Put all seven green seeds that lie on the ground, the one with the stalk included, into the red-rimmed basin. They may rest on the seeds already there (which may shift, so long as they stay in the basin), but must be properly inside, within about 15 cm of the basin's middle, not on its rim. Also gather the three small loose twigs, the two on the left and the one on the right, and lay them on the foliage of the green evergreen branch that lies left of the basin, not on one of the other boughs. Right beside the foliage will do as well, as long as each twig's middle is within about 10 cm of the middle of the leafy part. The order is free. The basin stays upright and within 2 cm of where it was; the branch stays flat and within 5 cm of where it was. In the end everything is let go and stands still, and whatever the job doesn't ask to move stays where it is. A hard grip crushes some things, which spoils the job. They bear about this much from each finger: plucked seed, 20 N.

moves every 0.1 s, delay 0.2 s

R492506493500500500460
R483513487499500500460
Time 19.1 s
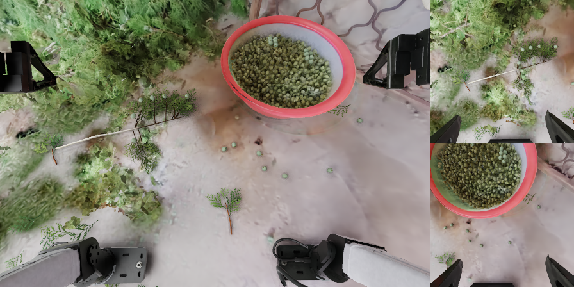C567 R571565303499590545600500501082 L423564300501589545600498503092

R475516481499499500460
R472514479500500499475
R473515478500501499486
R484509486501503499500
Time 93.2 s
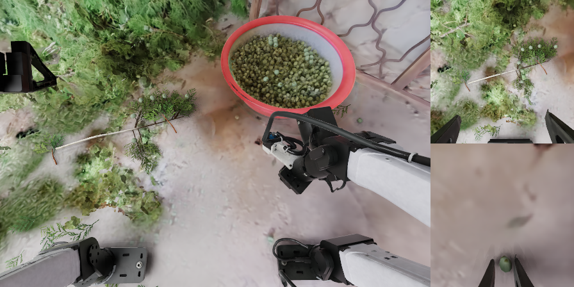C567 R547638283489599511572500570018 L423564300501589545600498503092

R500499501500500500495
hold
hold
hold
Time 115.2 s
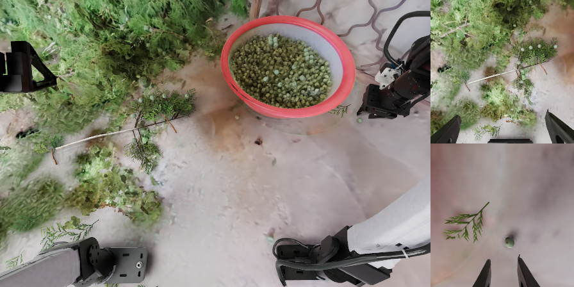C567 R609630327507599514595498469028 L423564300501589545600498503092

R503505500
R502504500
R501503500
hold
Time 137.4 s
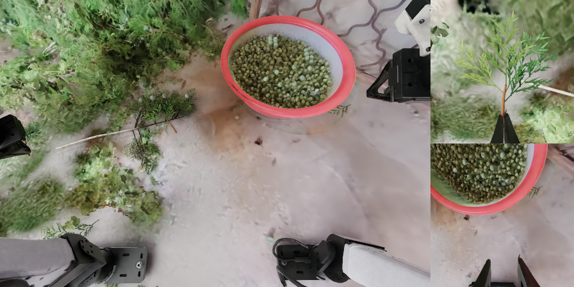C567 R570573303498592539600501502028 L389615295494599513586499552000

L540489511499501501500
L526495507
L526496508499499502500
L530496508500499502500
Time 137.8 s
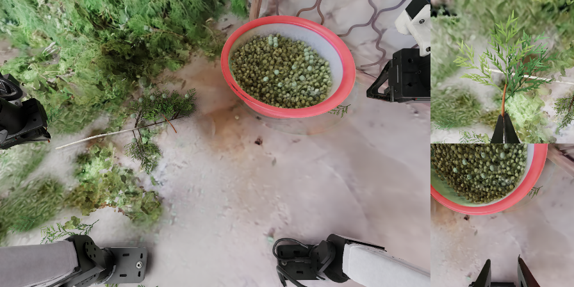C567 R570573303498592539600501502028 L403610299495599515589498545000

L539496510500501502500
L527497506
L527500505498498502500
L530502507498499502500
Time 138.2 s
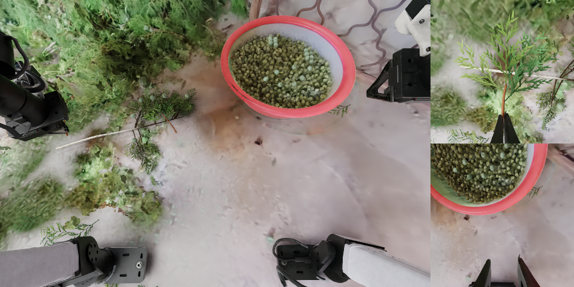C567 R570573303498592539600501502028 L415608303496599516591497541000

L538502510499501502500
L527503507
L526505507499498502500
L530508509498499503500
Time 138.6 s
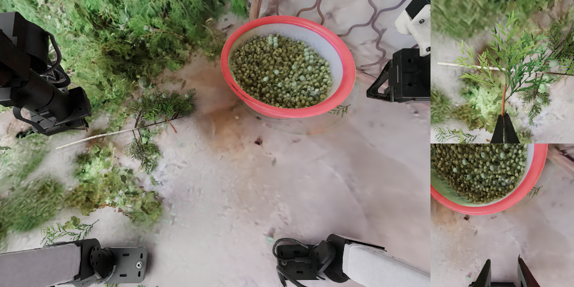C567 R570573303498592539600501502028 L426607305496599516593497538000

L538510511498501503500
L526511509498499502500
L525514509498498502500
L529516512498499503500
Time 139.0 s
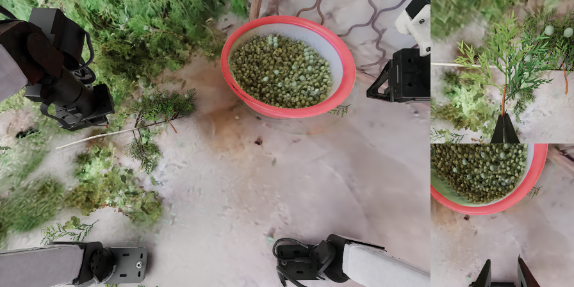C567 R570573303498592539600501502028 L437608307497599516594497534000

L538519513498501503500
L527517510498500503500
L524520509498499503500
L523523510499499503500
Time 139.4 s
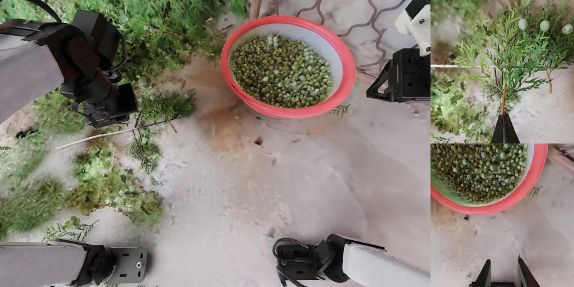C567 R570573303498592539600501502028 L449611310498599516595497531000

L525526509499501503500
L521525506498500503500
L514521503498499504500
L508522501497499504500
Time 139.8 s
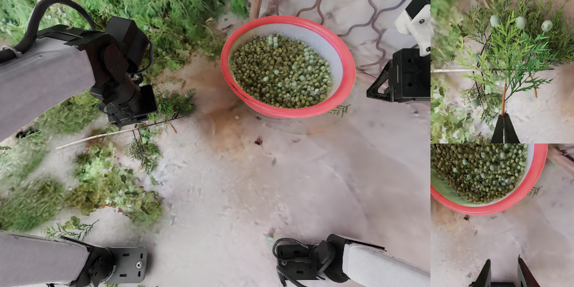C567 R570573303498592539600501502028 L456615313499599517596496529000

L505522501498499504500
L503523500498499504500
L502524498497499504500
L501526495495499504500
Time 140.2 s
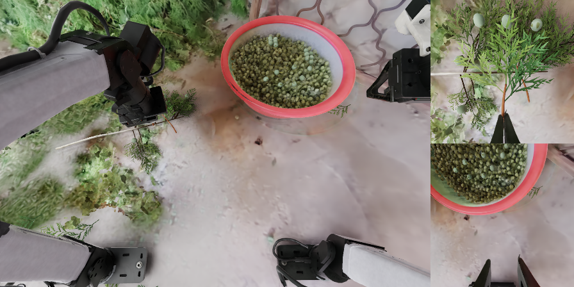C567 R570573303498592539600501502028 L459617315499598519596496528000

L500528492495499505500
L501529491495499505500
L500528490495499505500
L498526490494499505528
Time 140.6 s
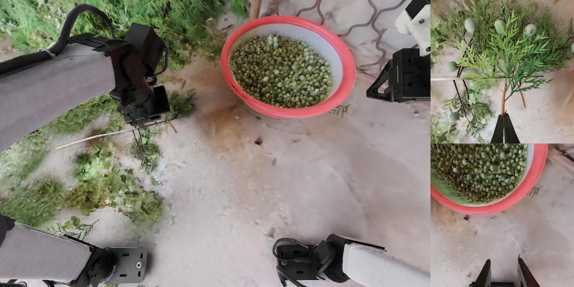C567 R570573303498592539600501502028 L461619316499598520596495528000

L497523490494499505528
L497521491495499505515
L497521491495499505500
L497520491495499505500
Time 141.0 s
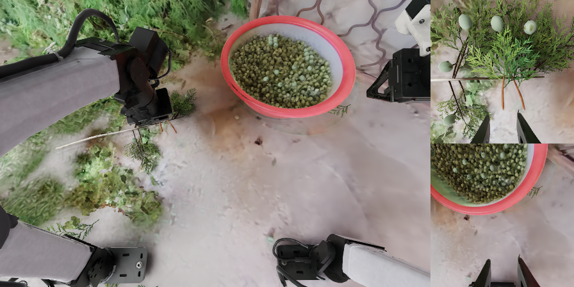C567 R570573303498592539600501502028 L461620316499598519596495529027

L497520491495499505500
L497517492496499504500
L497510495498499502500
L498504498
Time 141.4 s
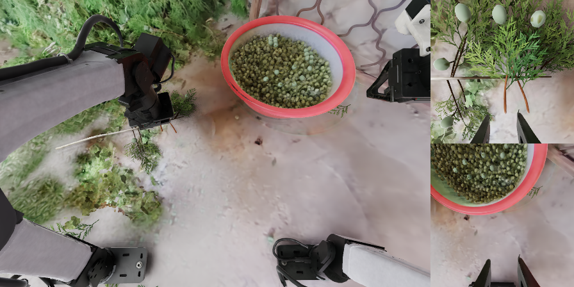C567 R570573303498592539600501502028 L461624314496599516596499529027

hold
hold
hold
L496488499
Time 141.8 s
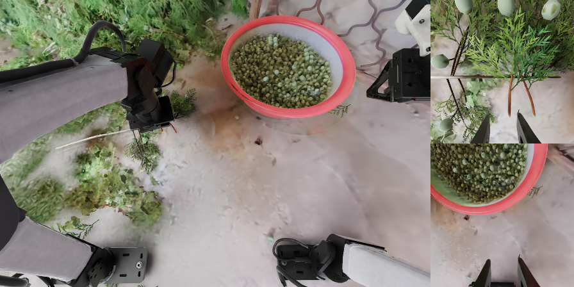C567 R570573303498592539600501502028 L460625313495599515596501530027

L492476498
L476463495500505500500
L464448500505509498500
L458447503508511496500
L461454504509513496500
L465464500506515497500
